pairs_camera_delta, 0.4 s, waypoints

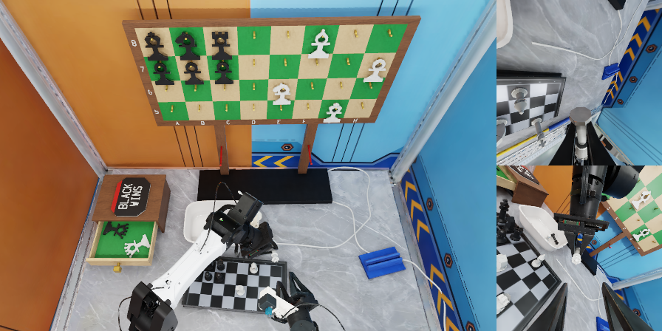R 101 308 905, -22 -68 70, 63 -65 -43, 46. L 71 242 995, 63 44 64, 76 -52 -39, 14. Camera 1129, -1 -57 -82

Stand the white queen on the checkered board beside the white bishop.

R: position x=+0 y=-2 z=-2 rotation rx=+0.3 ry=-0.1 rz=+0.3 grip=-1 | L: position x=+17 y=-7 z=-22 rotation rx=-2.6 ry=+3.4 rz=-3.7 grip=-6
